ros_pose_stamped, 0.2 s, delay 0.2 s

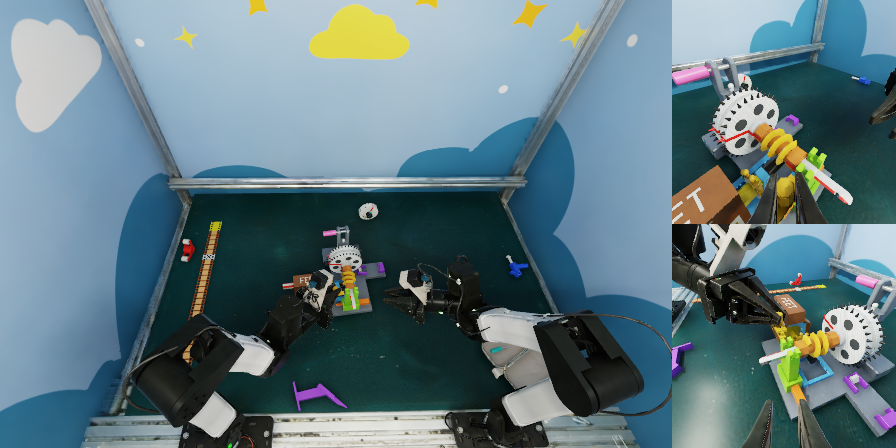R 278 -76 128, 25 93 -28, 97 -26 0, 20. L 302 62 125, 73 -64 -23, -65 -76 5, 12. Camera -112 78 906, 63 -3 -78, -2 -100 2
right_pose: {position: {x: 0.2781, y: -0.0761, z: 0.1283}, orientation: {x: -0.635, y: -0.487, z: -0.477, w: 0.364}}
right_gripper: {position: 0.0200}
left_pose: {position: {x: 0.3016, y: 0.0618, z: 0.1247}, orientation: {x: 0.740, y: -0.257, z: 0.576, w: 0.233}}
left_gripper: {position: 0.0123}

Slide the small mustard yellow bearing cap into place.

right_pose: {position: {x: 0.2780, y: -0.0761, z: 0.1283}, orientation: {x: -0.635, y: -0.487, z: -0.476, w: 0.364}}
right_gripper: {position: 0.0201}
left_pose: {position: {x: 0.3013, y: 0.0613, z: 0.1241}, orientation: {x: 0.736, y: -0.260, z: 0.575, w: 0.246}}
left_gripper: {position: 0.0000}
